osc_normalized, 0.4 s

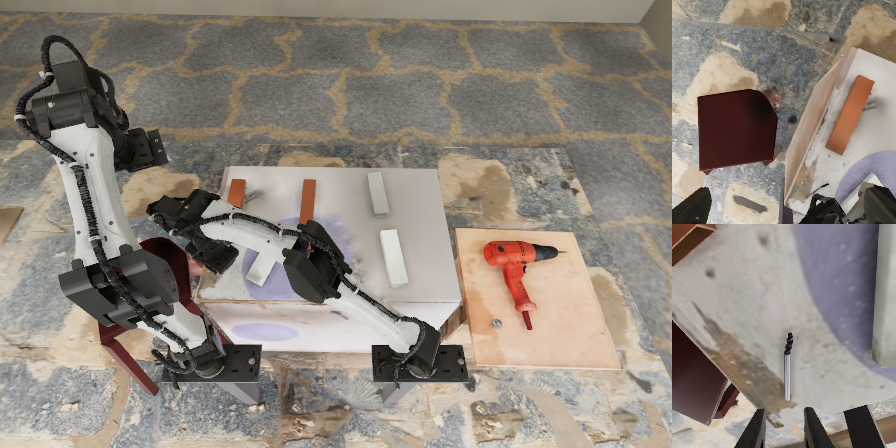R 212 240 207, 5 9 -99, -53 -84 -10, 24. L 306 358 457, 43 18 -89, 39 -92 0, 94. Camera -186 -30 1007, 55 -1 -84, 0 -100 2

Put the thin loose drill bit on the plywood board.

[-0.001, 0.010, -0.102, -0.007, 0.004, 0.000, 0.49, 0.000, 0.000, 0.000, 0.000, 0.000, 0.000, -1.00]
